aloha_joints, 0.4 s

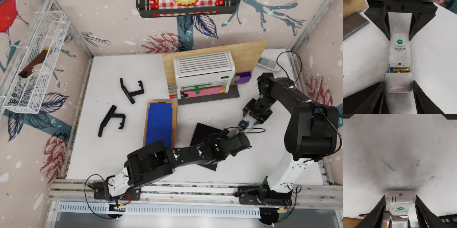R joints -2 115 79 -62 -8 41, 329 -289 16, -15 15 -98, -68 -73 0, 54. L joints -71 127 86 -8 -19 -22, 237 -203 30, 51 -47 -72, -66 -75 2, 54. Camera 0 5 853, 39 8 -92, 3 -100 -8
[-1.233, 2.219, 1.508, -0.142, -0.328, -0.392, 0.58, -0.027, 2.009, 1.372, -1.087, -0.139, 0.715, 0.58]

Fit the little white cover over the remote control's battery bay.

[-1.233, 2.229, 1.522, -0.155, -0.330, -0.389, 0.53, -0.027, 2.009, 1.372, -1.087, -0.139, 0.715, 0.50]
